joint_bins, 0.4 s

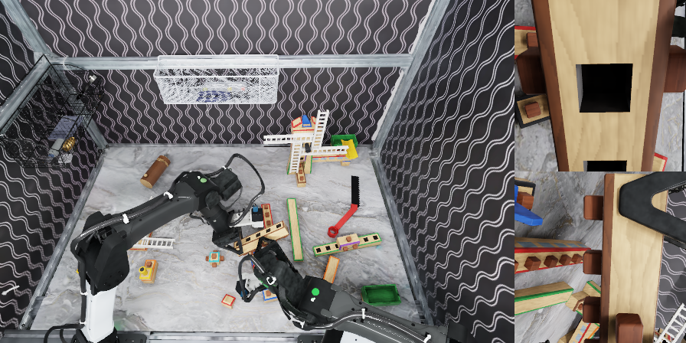R joints 61 50 30 -19 36 -86, 219 -126 166, 82 25 -52, 35 48 80, 62. L joints -36 118 102 -70 35 38, 239 -45 134, -34 -46 -82, -91 -5 41, 32. Camera -101 -108 914, 62 1 -79, 1 -100 -1

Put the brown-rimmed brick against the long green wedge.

120 139 126 144 123 123 171 128 128 128 129 128 128 0
